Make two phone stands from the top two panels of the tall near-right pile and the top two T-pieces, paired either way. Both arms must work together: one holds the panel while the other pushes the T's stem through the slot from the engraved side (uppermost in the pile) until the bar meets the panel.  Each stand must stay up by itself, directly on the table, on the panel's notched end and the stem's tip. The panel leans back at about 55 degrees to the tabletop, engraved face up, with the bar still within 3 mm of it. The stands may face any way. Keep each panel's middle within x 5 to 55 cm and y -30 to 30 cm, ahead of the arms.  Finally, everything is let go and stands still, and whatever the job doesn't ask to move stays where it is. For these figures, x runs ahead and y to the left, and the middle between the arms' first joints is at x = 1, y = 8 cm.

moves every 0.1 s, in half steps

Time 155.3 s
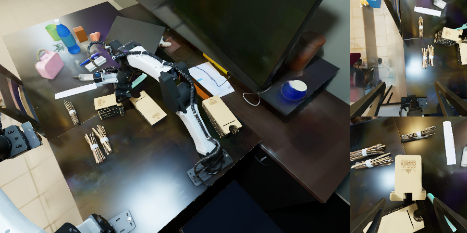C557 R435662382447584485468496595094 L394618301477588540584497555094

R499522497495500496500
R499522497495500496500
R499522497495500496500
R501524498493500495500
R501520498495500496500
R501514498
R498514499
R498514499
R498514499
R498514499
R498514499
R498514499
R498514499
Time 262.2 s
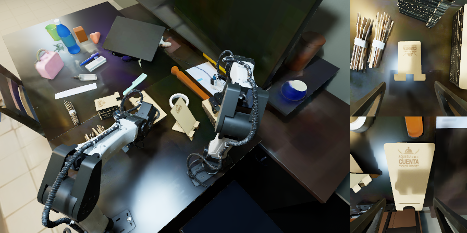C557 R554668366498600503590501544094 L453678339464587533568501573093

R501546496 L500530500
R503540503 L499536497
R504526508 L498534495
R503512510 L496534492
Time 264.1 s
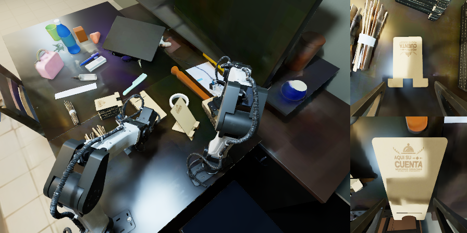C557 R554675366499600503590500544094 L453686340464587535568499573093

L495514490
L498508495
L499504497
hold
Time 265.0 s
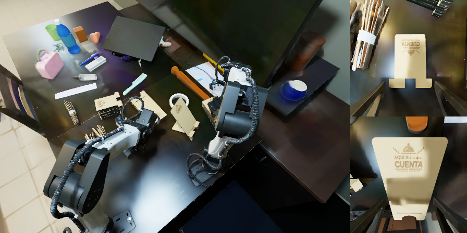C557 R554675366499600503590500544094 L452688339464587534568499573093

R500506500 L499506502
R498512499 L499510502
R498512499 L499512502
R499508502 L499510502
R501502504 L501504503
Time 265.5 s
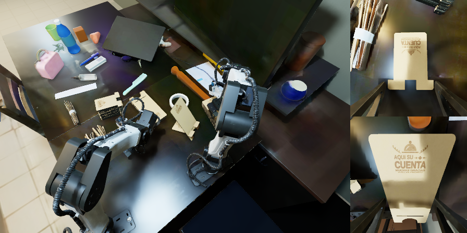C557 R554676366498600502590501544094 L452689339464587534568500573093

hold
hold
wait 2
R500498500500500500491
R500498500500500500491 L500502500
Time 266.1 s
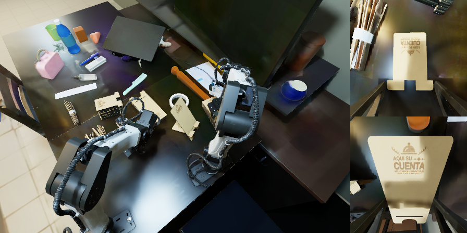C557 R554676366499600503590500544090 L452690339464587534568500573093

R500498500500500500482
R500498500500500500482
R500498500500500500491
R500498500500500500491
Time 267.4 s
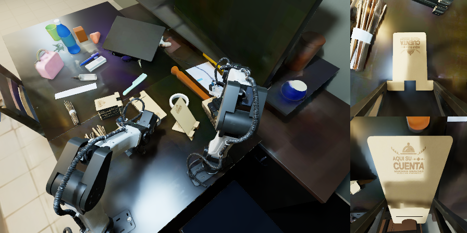C557 R554676366499600503590500544089 L453690339464586535568499573088

L499498497498500499491
R500450500 L498450499
R500402500 L500402500
R479384518502512511490 L504376501507496487490
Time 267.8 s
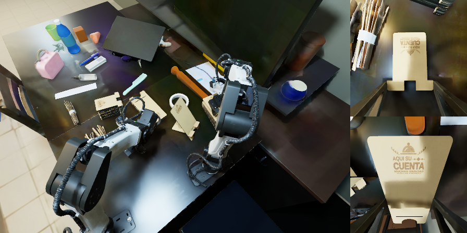C557 R554669368499600504590499544089 L452686339463587533568501573088

R454390528505524523490 L509360505518492474490
R431412526500532534490 L510368497523490466490
R417424530498538542490 L508382494520488461490
R413428535496542545490 L508390494519486458490
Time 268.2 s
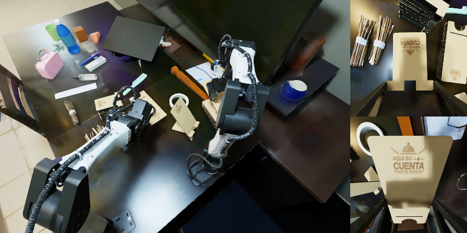C557 R547654376489599509595507532089 L453669339472587540564485576088

R413424541500544547490 L513388498522486457490
R411424540500544547490 L517384500523486455490
R409424540500544549490 L519380500525488454490
R405430534498544548490 L517378500525488454490
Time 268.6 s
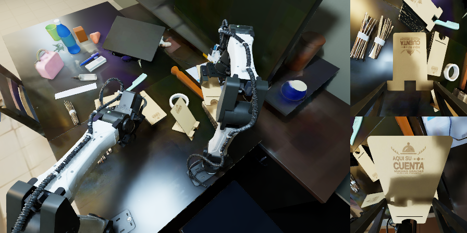C557 R535643384474595516596524513089 L454657339484587546553468578088

R402436531498546548490 L518378498528488453490
R399444521495546549490 L518378498528488453490
R396448518495546549490 L518376496528488453490
R393452515496546547490 L518374498528488453490
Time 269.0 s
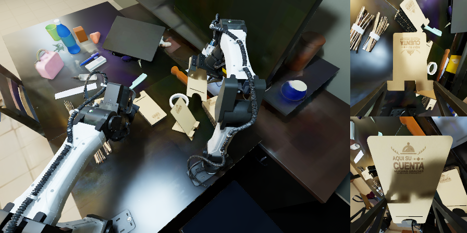C557 R521637386461590517591541491089 L455643339496584554539451578088

R390452511500546547490 L518372496530490453490
R386456504500546547490 L520372497530490453490
R384460497500546547490 L523372495530490453490
R384462497500546549490 L531374503532490452490
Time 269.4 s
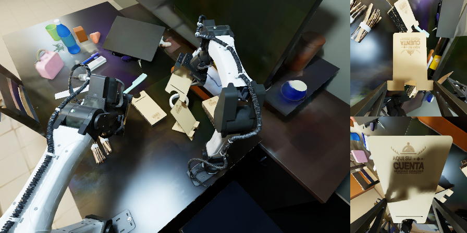C557 R504635383451585521579553471089 L456631340506578563523438575088

R384466499500546549490 L535380504532490452490
R384464503500548549490 L543384509532490452490
R383460507501548549490 L550380516537490451490
R384456509501550549490 L557376525539490450490
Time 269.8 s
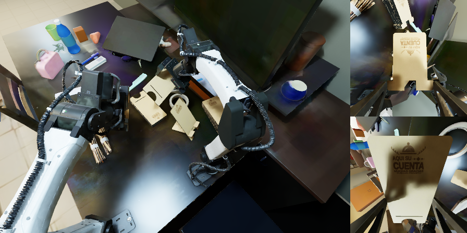C557 R486636379442578525562562452089 L460623341513572568505431572088

R389454513504550548490 L564370529544490450490
R392452517504552548490 L566364530545490450490
R391450518503554550490 L563362531548488449490
R412460520507544539490 L535402538537490462490
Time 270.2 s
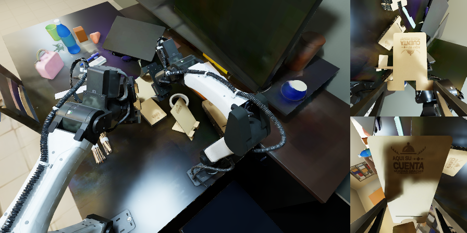C557 R469637375437571531542565437089 L469615344521562576487425565088

R433468521511532529490 L509440546528494474490
R454472526514524520490 L492466546522496485490
R464478523514516514490 L492486546517500489490
R471482521513512511490 L500496536513504492490
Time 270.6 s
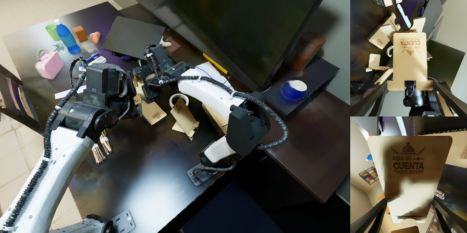C557 R462637374437568537533567433089 L468615349519558579480423561088

R475490521512508508490 L506490530513506492490
R482488521510506508490 L508476520516508491490
R486486521510504508490 L508466518516508491490
R487484519511502510490 L510466514515508493490
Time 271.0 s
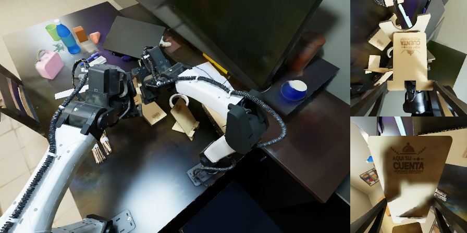C557 R461638375438568538532566432089 L467617351520558579480423561088

R487480519511502510490 L510464512515508493490
R488480517511502510490 L510466512515508493490
R488480517512502508490 L510466512515508493490
R488480517512500508490 L510466512515506495490
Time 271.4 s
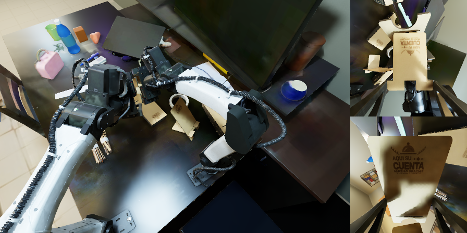C557 R461638375438568539531566432089 L467617351520557579479423561088

R488480517512500508490 L509466512515506495490
R488480517512500508490 L509468512515506495490
R488480517512500508490 L509468512515506495490
R488480517512500508490 L509468512515506495490
R488480517512500508490 L509468512515506495490
R488480517512500508490 L509468512515506495490
R488482515512500508490 L507470509512506496490
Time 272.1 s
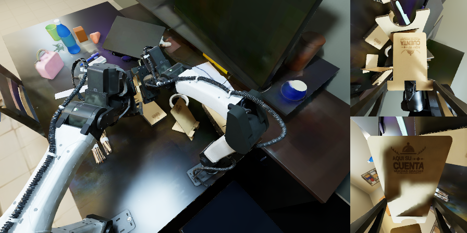C557 R460637375437567540530568433089 L468615352522555581479422559088

R491486514510500508490 L506476506510506497490
R495492509507500505490 L504484501507504498490
R498494506 L502486501504504499490
R498494506 L502488501
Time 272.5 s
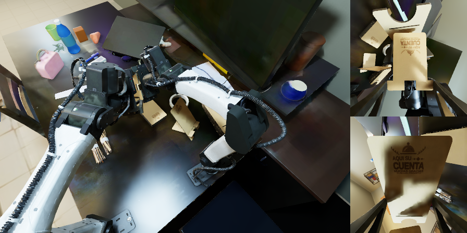C557 R460636376436565541529570434089 L468614352523553581478421558088

R499494504 L500488500
R499494504 L500488500
R499494504 L500488500
R499496504 L500488500
R499494504 L500488500
R499496504 L500488500
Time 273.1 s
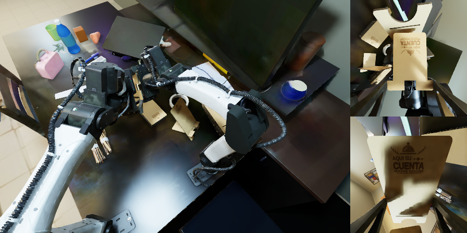C557 R460636376436565542528570435089 L468614352523553581479421558088

R499496502 L501490498
R499496502 L501490498
R499496502 L500490500
L500490500
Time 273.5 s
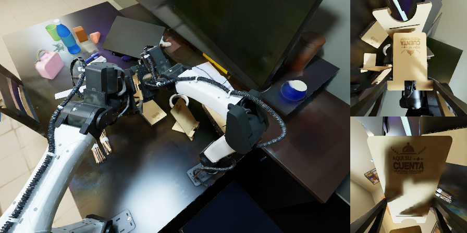C557 R460636376436565542528570435089 L468614352524553581479421558088

L500490500
L500490500
L500490500
L500490500
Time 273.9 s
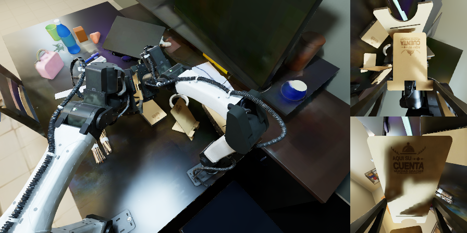C557 R459635377436564542528571435089 L468614352524553581479421558088

L500490500
L496498501
L491504501
L489510502
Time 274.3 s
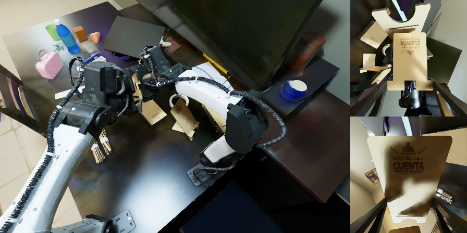C557 R459635377436564542528571435089 L468614353523552582479421557088

L489516502
L491524501
L492532499
L492532497
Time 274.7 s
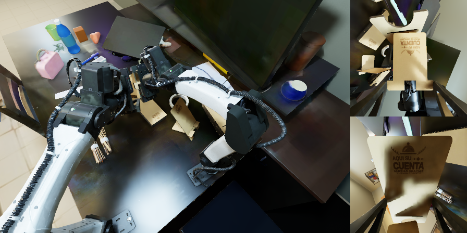C557 R459635377436564542528571435089 L466615354523552582479420556088

L495524496
L498516495
L500514494
L500514494
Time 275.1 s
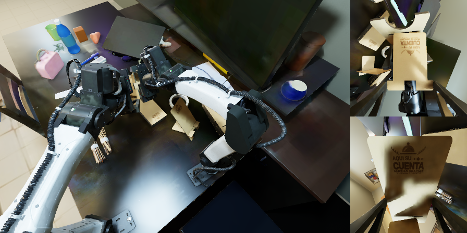C557 R459635377436564542528571435089 L465616354524552582479420556088

L500516494
L499516491
L499516491
L499516491
L499516491
L499516491
L498512493
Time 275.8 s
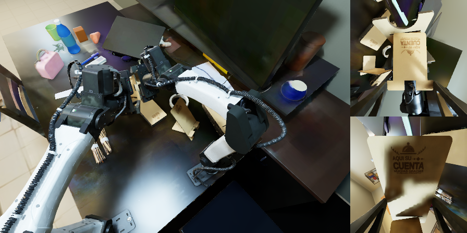C557 R459636377436564542528571436089 L466617354525552582479420557088

L498506493
L499504496
L499502497
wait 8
L498502499
R498498499 L496504499
R497498497 L496506499
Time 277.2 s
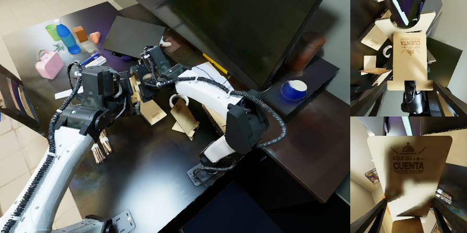C557 R460636377436564542528571436089 L466617353525552582479420557088

R495498496 L496506501
R494498494 L497506503
R492498493 L497506503
R490498492 L497506503
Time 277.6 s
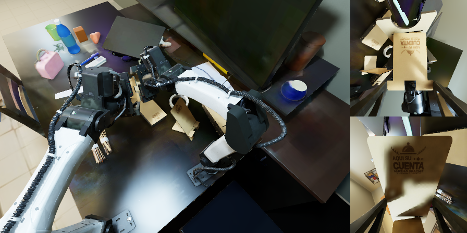C557 R459636376436564542529571436089 L466618353525552582479421557088

R491498490 L497506503
R492498493 L496504505
R494498494 L496504505
R495498496 L496502505
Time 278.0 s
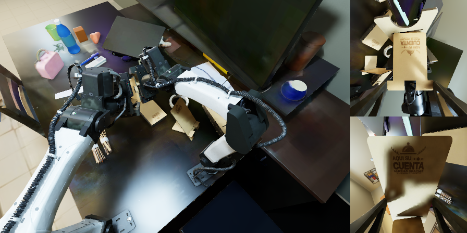C557 R459636376436564542529571436089 L466618353525552582479421557088

R495498496 L496502505
R495498496 L496502505
R495498496 L496502505
R495498496 L496502505
R495498496 L496502505
R495498496 L496502505
R497498497 L497502503
L499502504
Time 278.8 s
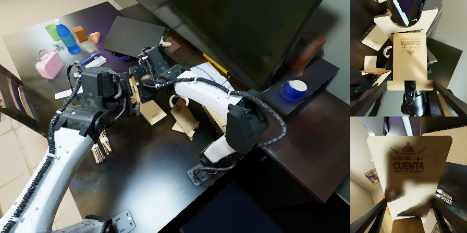C557 R458636376436564543528571436089 L465618353525552582479421557088

L499504502
L499504502
L499504502
L499504502
L497506503
L496508505
L496508505
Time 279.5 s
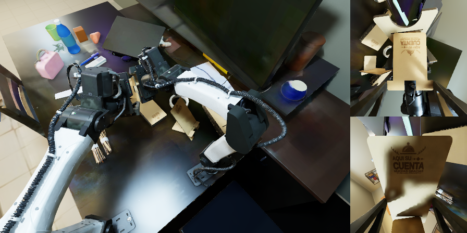C557 R458635376436564543528571436089 L465618353525552582479420557088

L497508503
L497506503
R499506502 L504504501
R499506502 L504504501
R499506502 L504504501
R499506502 L504504501
R499506502 L504504501
R499506502 L504504501
R499506502 L504504501
R499506502 L504504501
R499506502 L504504501
R499506502 L502504501
R499506502 L504512495
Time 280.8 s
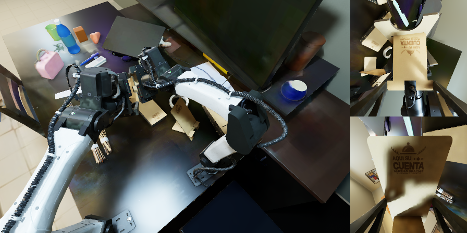C557 R458635375436563543528572436089 L464618353524552582479420557088

R499506502 L506518489502500501490
R500504500 L507520486
L503514486
L501506490
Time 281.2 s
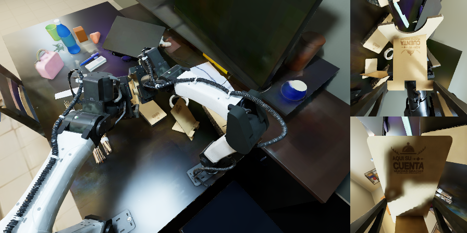C557 R458636375436564543528571436089 L464621353523551583480419556088

L503498491
L504498489
L500496494
L499494497
L496494501
L494496504496502494490
L494496504496502494490
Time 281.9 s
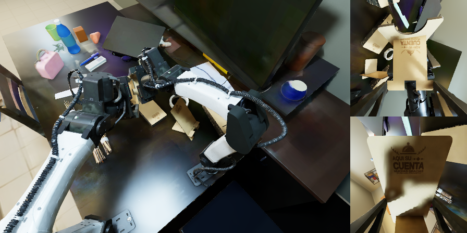C557 R458636375436564542529571435089 L463622353523551583479420556088

L496496505496502494490
R501498503 L501494503
R501498504 L504492499
R501498504 L502490501
R501498503 L502490501
L504490501
L504490499
L504490499
L504490499
L504490499
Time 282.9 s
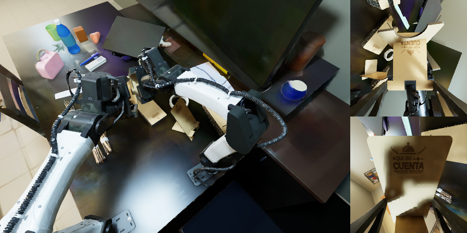C557 R458636375436564542529571435089 L463622354523552583479420556088

L504490499
L503492499
L503494499
hold
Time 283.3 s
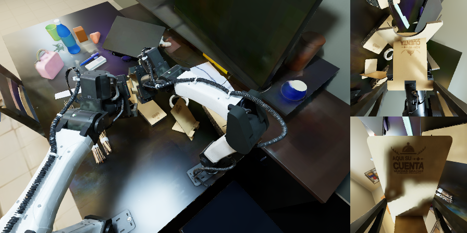C557 R458636375435564542528571436089 L463621354523552582479420556088

hold
hold
hold
L494500504498498495490
L486504510494498494490
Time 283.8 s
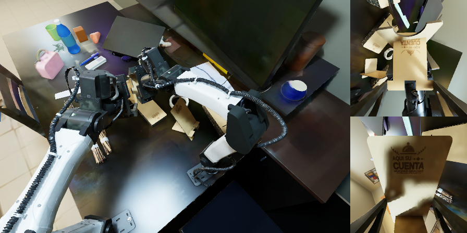C557 R458636375435564542528571436089 L462621354524552582478421557088

L477512517491496490490
L468518523491496490490
L467526522491496490490
L467528520493496491490
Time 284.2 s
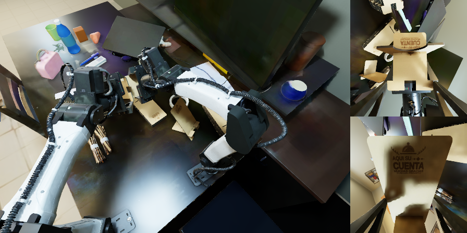C557 R458635375435564542528571436089 L457625358524555580473425560088

L467530522494498492490
L463530525498498495490
L463532525
L466532524
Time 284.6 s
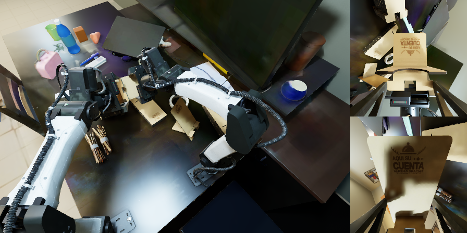C557 R458635375435564542529571436089 L451629361525557578469429563088

L474526520
L476526519
L482522515505502504490
L485522512505502504490
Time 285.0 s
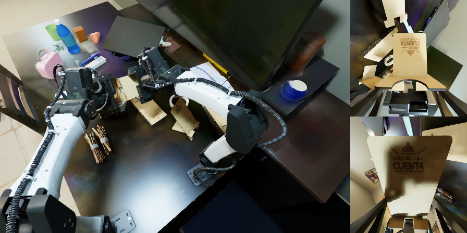C557 R458635375435563542528571436089 L449631363526557578468429563088

L490516509505502504490
L491516507504502506490
L494512504504500506490
L497508501504500506490
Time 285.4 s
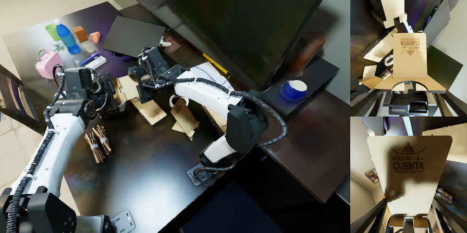C557 R458635375435563542528571436089 L448632363527557578469429563088

L497510501
L497510503
L497510503
L497510503
L497510501
L497510501
L497508501
L498508499
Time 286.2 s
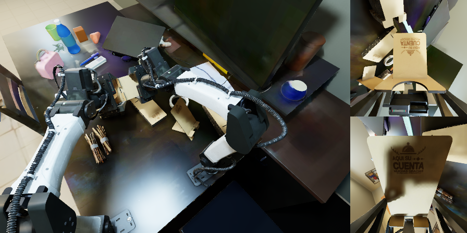C557 R458635375436563543528571436089 L448632364527556578469428562088

L498508499
L498508499
L498508499
L498508499
L498506499
L496506499
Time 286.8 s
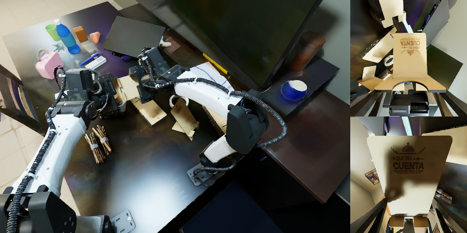C557 R458636376437564543528571436089 L449632364528555579470428562088

R496498499 L496504499
R496498499 L495502496
R496498499 L495504496
R496498499 L495504496499498504514
R497498497 L495504496499498504507
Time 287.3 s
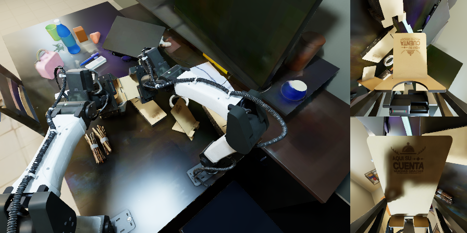C557 R459636376437564543528571436089 L449632364528555579470427562091

R497496497 L495502496499498504505
R494496498 L495504496
R496496499 L495504496
R496496499 L495504496
R496496499 L495504496
R494496498 L495504496
R494496498 L485494478
R496496499 L476482460
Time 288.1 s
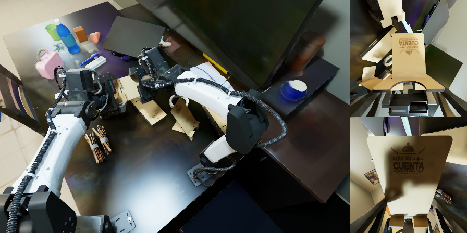C557 R459636375437564543529571435089 L449632364528555579470427561093

R496496499 L455478435493506514500
R497496501 L437476416489514526500
R497496501 L430480405485522535500
R499496502 L429484402481526540500
